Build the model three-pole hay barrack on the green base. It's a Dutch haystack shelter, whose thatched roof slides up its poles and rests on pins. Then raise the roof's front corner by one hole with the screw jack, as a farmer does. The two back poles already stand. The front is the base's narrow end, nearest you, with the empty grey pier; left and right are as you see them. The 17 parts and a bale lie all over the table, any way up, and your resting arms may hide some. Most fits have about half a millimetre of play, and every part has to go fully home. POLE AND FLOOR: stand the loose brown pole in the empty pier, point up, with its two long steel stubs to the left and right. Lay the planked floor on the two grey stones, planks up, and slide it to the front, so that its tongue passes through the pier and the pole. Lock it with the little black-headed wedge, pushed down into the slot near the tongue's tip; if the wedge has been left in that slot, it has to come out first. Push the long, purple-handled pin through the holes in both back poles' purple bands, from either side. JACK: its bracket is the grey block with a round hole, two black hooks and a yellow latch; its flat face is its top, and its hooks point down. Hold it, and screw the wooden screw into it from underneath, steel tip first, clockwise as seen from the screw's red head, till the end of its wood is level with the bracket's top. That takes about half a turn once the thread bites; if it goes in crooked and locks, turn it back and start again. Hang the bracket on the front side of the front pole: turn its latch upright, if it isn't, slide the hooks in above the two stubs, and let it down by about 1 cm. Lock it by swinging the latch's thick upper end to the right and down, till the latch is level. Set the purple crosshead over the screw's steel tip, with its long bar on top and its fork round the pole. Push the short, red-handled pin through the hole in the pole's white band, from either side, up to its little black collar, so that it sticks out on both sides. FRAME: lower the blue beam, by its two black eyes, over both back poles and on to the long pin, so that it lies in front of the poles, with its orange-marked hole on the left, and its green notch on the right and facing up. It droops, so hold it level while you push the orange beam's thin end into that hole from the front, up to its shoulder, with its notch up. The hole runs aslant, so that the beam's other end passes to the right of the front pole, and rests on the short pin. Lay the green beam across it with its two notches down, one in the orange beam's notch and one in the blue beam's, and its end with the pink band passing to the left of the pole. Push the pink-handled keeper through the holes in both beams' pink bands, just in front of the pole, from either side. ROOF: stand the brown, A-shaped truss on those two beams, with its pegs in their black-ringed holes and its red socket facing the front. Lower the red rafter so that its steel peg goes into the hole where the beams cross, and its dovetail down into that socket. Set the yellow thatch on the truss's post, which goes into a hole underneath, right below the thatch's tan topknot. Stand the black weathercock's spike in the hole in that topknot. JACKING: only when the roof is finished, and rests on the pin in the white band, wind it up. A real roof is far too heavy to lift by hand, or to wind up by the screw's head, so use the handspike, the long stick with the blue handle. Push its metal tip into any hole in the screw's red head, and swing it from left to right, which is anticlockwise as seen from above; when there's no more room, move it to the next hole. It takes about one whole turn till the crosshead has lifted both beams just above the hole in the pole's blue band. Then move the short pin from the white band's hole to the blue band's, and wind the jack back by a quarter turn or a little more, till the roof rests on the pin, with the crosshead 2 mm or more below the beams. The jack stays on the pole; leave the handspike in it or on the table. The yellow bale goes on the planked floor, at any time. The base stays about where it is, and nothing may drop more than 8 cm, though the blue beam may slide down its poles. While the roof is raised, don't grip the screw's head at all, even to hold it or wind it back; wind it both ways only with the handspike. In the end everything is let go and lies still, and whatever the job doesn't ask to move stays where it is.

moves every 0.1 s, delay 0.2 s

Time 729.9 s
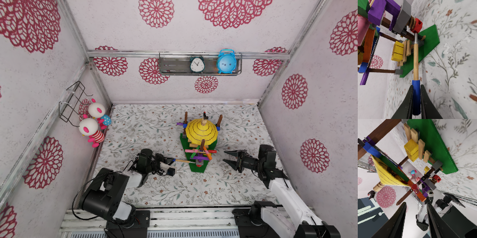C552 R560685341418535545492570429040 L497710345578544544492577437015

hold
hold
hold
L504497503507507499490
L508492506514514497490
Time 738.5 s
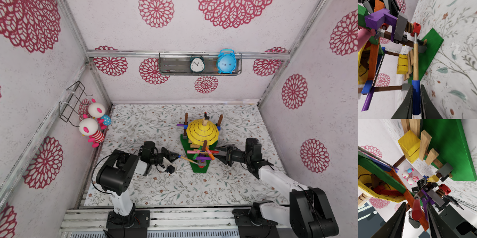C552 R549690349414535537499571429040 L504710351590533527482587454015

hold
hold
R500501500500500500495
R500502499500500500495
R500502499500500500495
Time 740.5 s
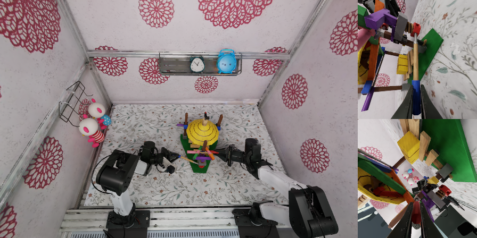C552 R549690350414535537498570429014 L504710351590533527482587454015

R500500500500500500508
hold
hold
hold
R499498503500503500500 L498502500498497501490
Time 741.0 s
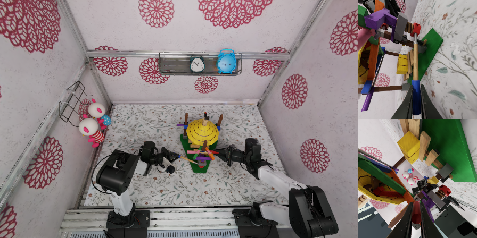C552 R549690350414535537498570429014 L504710351590533527482587454015

R499497506500506500500 L496504500496494502490
R498497505501507500500 L494504498495492502490
R497496504502506500500 L494502497496492503490
R496496504502506500500 L494501497496492503490
R494496503502506500500 L494501498497492503490
R491497500502504500500 L494501498496492503490
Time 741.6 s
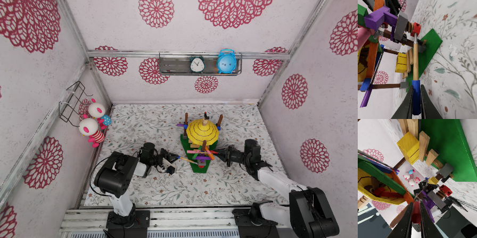C552 R548691350415535540495569428014 L503710350589535530483585450015

R489498496502502500500 L494501498497492503490
R491498497 L496499497498494502490
R492498497 L498497495500496502490
R493499498 L500497497500497501490
R494498498 L501498498
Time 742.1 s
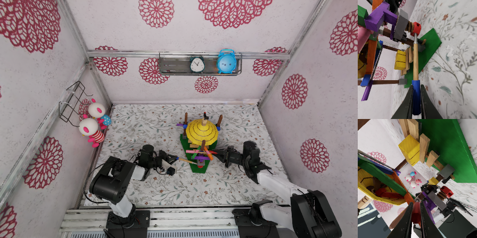C552 R547691349418535544492570429014 L502710348586538535485583447015

R494498498 L501499499
R494498498
R494498498
R494498498 L501499499
R494498498
R494498498
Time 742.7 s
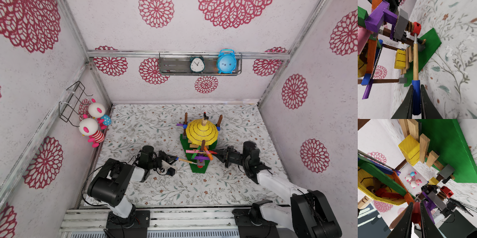C552 R547691349418535544491570429014 L501710347585539536485583446015

R494498498
R494498498
R494498498
R494498498
R494498498
R494498498 L501499501
R494498498 L502499503
R494498498 L504498503501501500490
R494498498 L506498504
R494498498 L508498504501502500490
R494498498 L509499504501503500490
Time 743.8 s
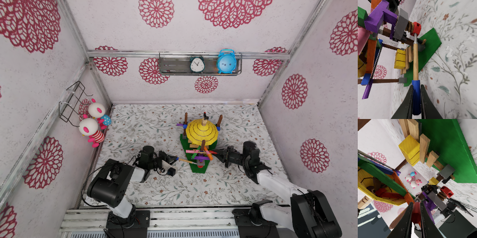C552 R547691350418535544491570429014 L502710347585539537485583446015

R494498498 L506500505
R494498498 L506500505
R494498498 L505500504
R494498498 L504500504
R494498497 L504500504
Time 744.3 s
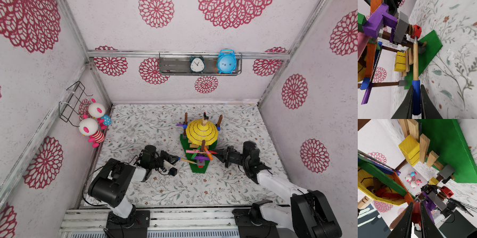C552 R547691350418535544491570429014 L504709347585539535484583446015

R494498498 L504500504
R494498497 L504500504
R494498497 L503500504
R493498497 L502499503
R493498497 L502499503
R493498497 L502499502
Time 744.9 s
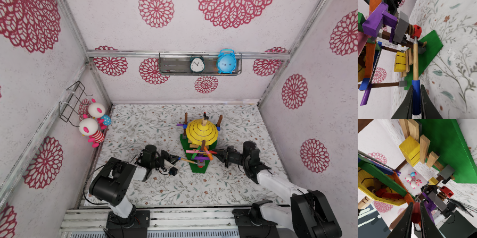C552 R547691350418536545491570429014 L504709348585539535484583446015

R493498497501497500500 L502499503
R493498497 L502499502
R493498497501497500500 L502499503
R493498497501497500500 L501499502
R493498497501497500500 L501499502
R493498497501497500500 L501499502
R493498497501497500500 L501499502
R493498497501497500500 L488511494487484506490
R493498497501497500500 L475523486472467511490
R493498497501497500500 L473520477468461512490
R493498497501497500500 L470517476468459510490
R493498497501497500500 L474517477469462507490
R494498497 L477516478470464504490
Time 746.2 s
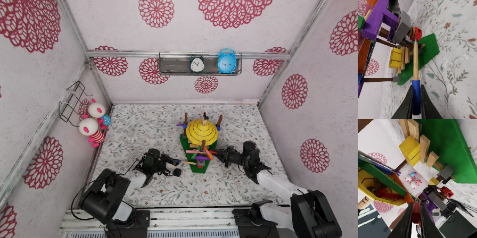C552 R547691350418536545491570429014 L504709342577549541491572431015

R494498497 L480514479472466502490
R493498497 L482512480473467500490
R494498497 L484509481474468499490
R494498497 L487507483475469497490
R494498497 L489505484476469495490
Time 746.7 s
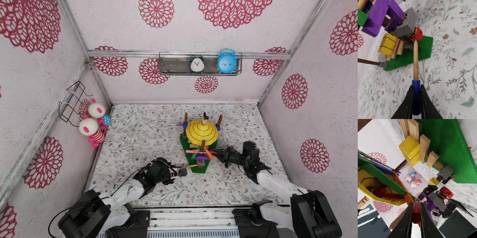C552 R547691350418536545491570429014 L504709332563562547517548414015

R494498497 L491504484477470494490
R494498497 L494503485478470493490
R495498497 L495501487479471491490
R495498498 L498500488481471490490
R495498498 L500499489481472489490
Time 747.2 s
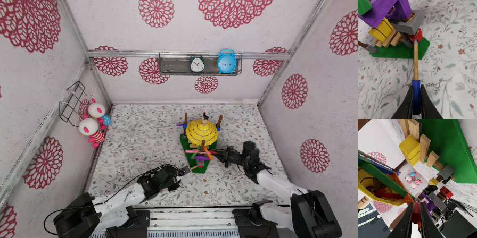C552 R547691350418536545492570429014 L507709324555569546544522413015

R495498498 L501498491483471488490
R495498498 L502497493484471487490
R495498498 L501499495487470488490
R496498498 L500500497489469489490
R496498498 L501500497491468491490
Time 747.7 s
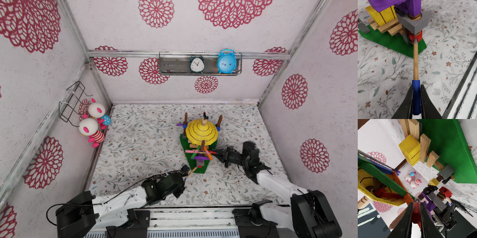C552 R546691349418535544492570429014 L510709317553571546568496427015

R497498499 L501500497493467492490
R497498499 L507498496494468492490
R497498499 L511497496494468491490
R498498499 L518495497494468485490
R498499500 L523492497493469480490
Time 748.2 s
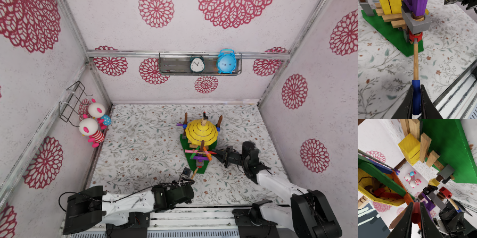C552 R546691349417536544493570429014 L517709311547570554585482450015

R499499500 L524491498493469475490
R499499500 L525489500493469472490
L525489501494469469490
L526487503495468467490
R499499500 L527490502497471468490
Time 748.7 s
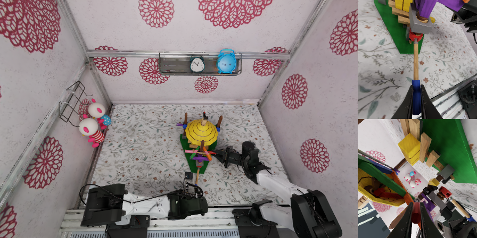C552 R546691349417536544493570429014 L526709307541566563590462481015

R499498500 L529492502498474471490
L525493502500478476490
L521494501499483479490
L517495500499488484490
L515496499498493487490
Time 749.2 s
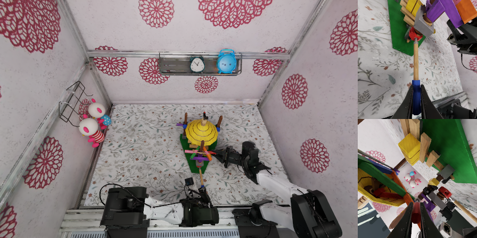C552 R546691349417536544493570429014 L534710306537555575580440505015

L513496499498495490490
L511496498498497491490
L510496498497498492490
L509496498497498492490
L509496498497498493490
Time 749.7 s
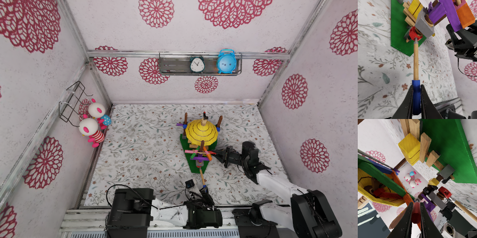C552 R546691349417536544493570429014 L536710307535552578575435509015

L509496499497499493490
L508496499498499494490
L507497499499500495490
L506497499499500496490
L506498499499500497490
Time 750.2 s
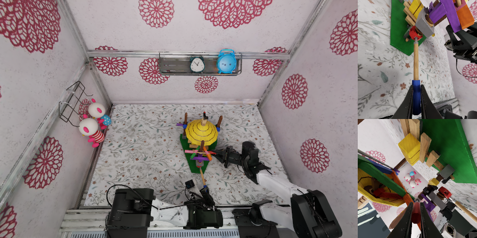C552 R546691349417536544493570429014 L537709306536551578573432511015

L505498499
L504498499
L504498499
L503498499
L503499499
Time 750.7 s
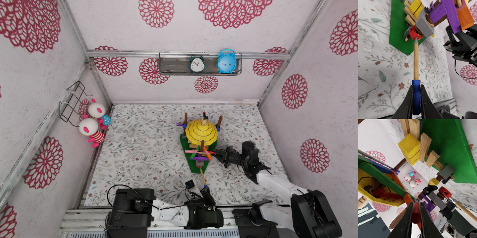C552 R546691349417536544493570429014 L538709306536551578571430512015

R499499500 L503498499
L503498499
R499498500 L503498499
L503499499
R499498500 L503499499
L502499499
L502498499
R499499500 L502499500
R499498500 L502499500
R499499499 L502499500
R499499499
R499499499
R499499499
R499499499
R498498499 L500498501
R498499499 L500498501
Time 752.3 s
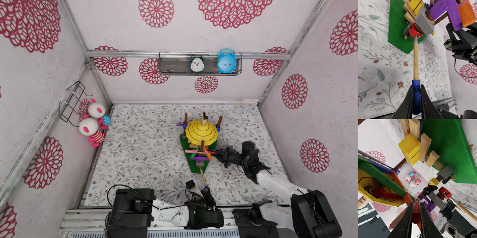C552 R546691349417536544493570429014 L539709306537552577570430512015

R499499499 L493501497498502501490
R499499499 L486504493496504503490
R498498499 L487499491496503502490
R498498499 L488495490496501500490
R498498499 L490496489
R498498499 L492496487499499500490
R499498499 L489493498503495501490
R499498499 L481493512507490502490
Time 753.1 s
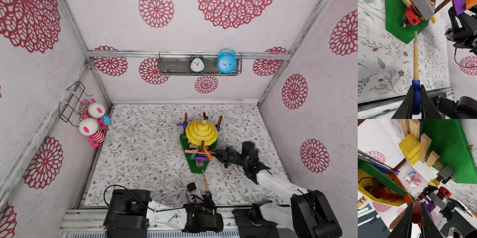C552 R546691349418536544493570429014 L541710297546558567571430511015

R499498499 L475495523509488504490
R499498499 L472497528510486505490
R499498499 L471497530511486505490
R499499499 L470497530511485505490
R499499499 L470497531512485505490
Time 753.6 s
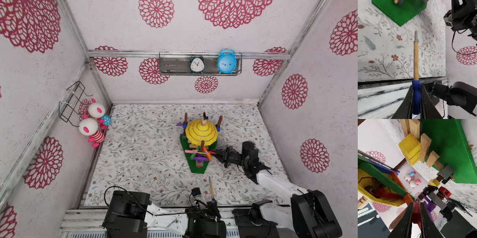C552 R546691349418536544493570429014 L545709291553560561569429510015

R499499499 L470496531512485505490
R499499499 L471496529512486506490
R499499499 L473496527512488505490
R499499499 L477495524511490504490
R499499499 L483494519510492503490
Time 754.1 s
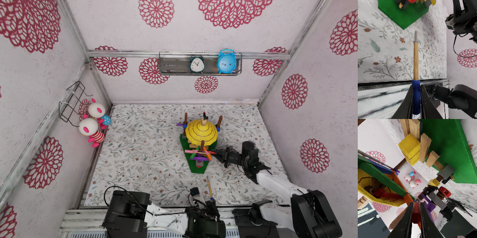C552 R546691349418536544493570429014 L543709292549560563570429513015

R499499499 L490492513509494502490
R499499499 L495493509507496501490
R499499499 L498494506505497500490
R499499499 L500495503503499499490
L502497501
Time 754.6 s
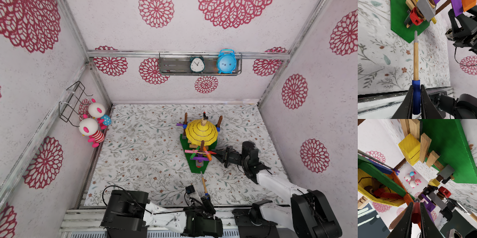C552 R546691349417536544493570429014 L538709297542557571572431512015

L502498500
L503499499
L503499499
L502499499
L502500499
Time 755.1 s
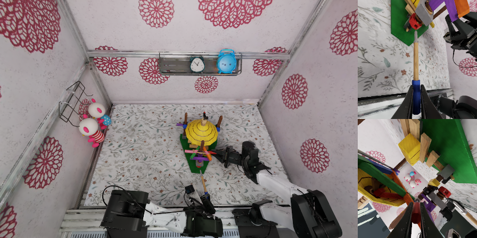C552 R546691349417536544493570429014 L538708298541555573571431512015

hold
hold
hold
hold
hold
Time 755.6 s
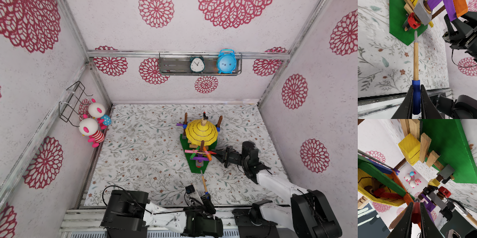C552 R546691349417536544493570429014 L538708298542554573571430511015

L484511494501516518490
L467521489503533536490
L451518492506545546490
L446512497508551549490
L455506499509552540490
L465504498509552533490
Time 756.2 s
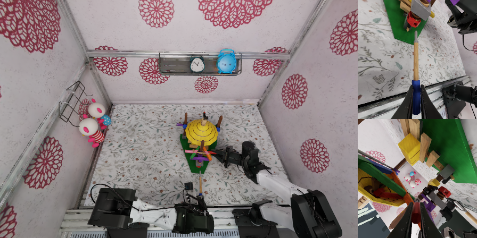C552 R546691349417536544493570429014 L528709297544564563587452488015

L464510500509551527490
L460513503509549523490
L459512513512545519490
L465506519515542516490
L477501522521541515490
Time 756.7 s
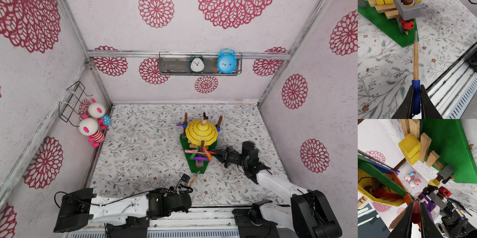C552 R546691349417536544493570429014 L511708304550574546578485439015

L486498522524541515490
L494496522528542515490
L498492525531542512490
L502487529534539508490
L505482533536537504490
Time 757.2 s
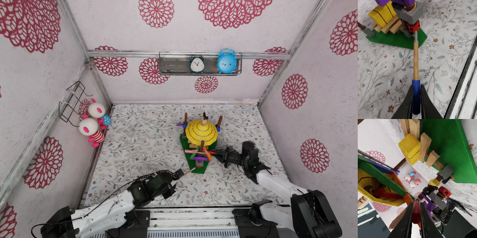C552 R546691349417536544493570429014 L499707317552573544548517414015

L502488535532529502490
L497496535527522501490
L499504526518514501490
L503506518512509499490
L513503507507509497490
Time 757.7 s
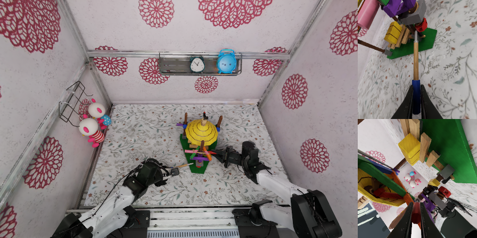C552 R546691349417536544493570429014 L492707332558563552521549416015

L517504498503509497490
L515501496501507497490
L512500496500505496490
L510499496500504496490
L509500496499504497490
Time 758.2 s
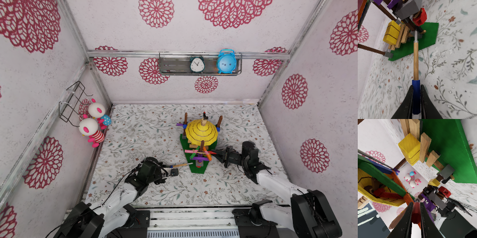C552 R546691349417536544493570429014 L493710335559561552515556418015

L508501496499504497490
L508501496499504497490
L507501496499503497490
L505500497499502498490
L503499498
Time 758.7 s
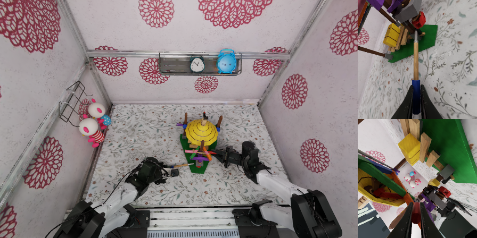C552 R546691349417536543493570429014 L494710334561560551514556418015

hold
hold
hold
hold
L501500500
